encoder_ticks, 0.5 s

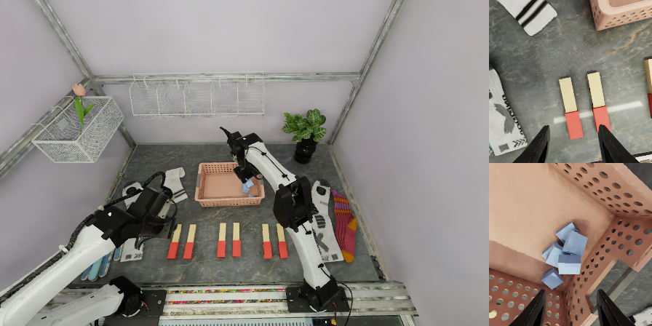R joints 30 136 133 -82 8 -3, 430 -88 104, 14 -7 -99, 53 -84 14, 52. L joints -30 61 50 -58 -6 -16, 212 205 133, 36 -8 -93, -21 -98 0, 50. Camera -50 -63 790, 64 -1 -77, -2 -100 0
2386,3598,3565,1118,2140,2009,52,1712,2743,2617,1393,1979,1864,50

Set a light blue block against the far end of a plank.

2378,3609,3517,1183,2131,2012,52,1712,2738,2615,1392,1982,1872,49
